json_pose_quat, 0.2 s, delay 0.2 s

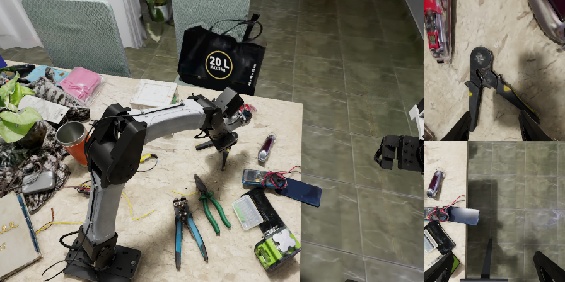R 279 -355 304, 45 2 -89, 1 -100 -1, 95. L 417 58 84, 38 -12 -92, -72 -67 -21, 57. Camera -104 -17 778, 59 13 -80, 21 -98 0
{"right": {"position": [0.279, -0.355, 0.304], "rotation": [0.008, -0.972, -0.003, -0.234], "gripper": 0.095}, "left": {"position": [0.417, 0.058, 0.084], "rotation": [0.024, -0.890, 0.408, -0.201], "gripper": 0.057}}

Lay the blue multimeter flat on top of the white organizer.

{"left": {"position": [0.372, -0.013, 0.093], "rotation": [-0.107, -0.810, 0.552, -0.169], "gripper": 0.073}}
